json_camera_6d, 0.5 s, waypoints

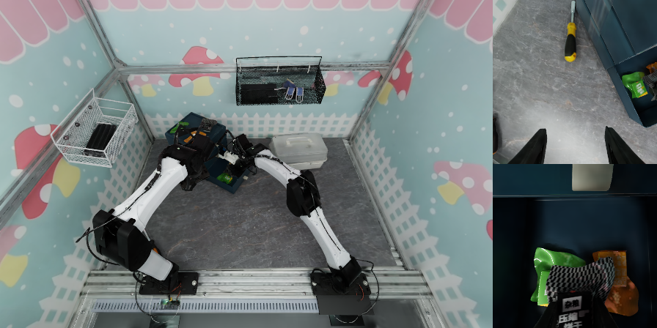R -69 34 1004, -48 35 80, 49 -65 58, 30. L -207 56 792, -27 27 93, 83 -43 36, 58. Camera 859, 0 -63 -78
{"right": {"position": [-0.069, 0.034, 1.004], "rotation": [-0.723, -0.676, -0.141, 0.493, -0.648, 0.580], "gripper": 0.030}, "left": {"position": [-0.207, 0.056, 0.792], "rotation": [-0.494, -0.863, 0.107, 0.828, -0.429, 0.361], "gripper": 0.058}}

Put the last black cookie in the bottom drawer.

{"right": {"position": [-0.072, 0.032, 1.014], "rotation": [-0.720, -0.678, -0.146, 0.517, -0.665, 0.540], "gripper": 0.044}, "left": {"position": [-0.207, 0.056, 0.792], "rotation": [-0.494, -0.863, 0.106, 0.828, -0.429, 0.362], "gripper": 0.058}}
